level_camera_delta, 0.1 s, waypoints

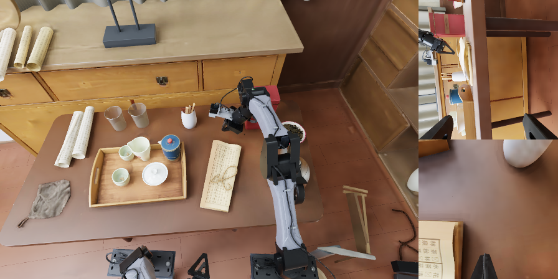R 54 804 584, -52 85 7, 16 2 99, 0. L -24 880 97, 27 24 93, -3 97 -24, 73. Camera 883, -1 83 55, 100 1 0

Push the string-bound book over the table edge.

R500500500501500500500 L500490502505502503499
